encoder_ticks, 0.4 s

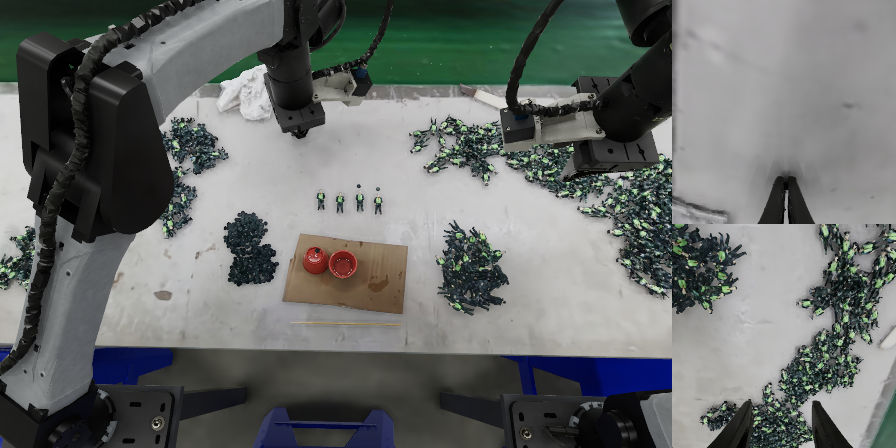R joints 5 97 79 -69 -3 -86, 313 -273 123, 5 5 -100, 100 2 6, 43. L joints -29 146 129 -74 0 41, 426 72 13, 0 0 -100, -94 -34 0, 5. Camera 58 -4 548, 36 3 -93, 2 -100 -2
2110,3147,2948,1260,2017,1072,43,1715,3704,3513,1210,2049,2514,5

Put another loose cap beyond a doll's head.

2110,3147,2948,1260,2017,1072,43,1716,3670,3510,1209,2047,2515,1
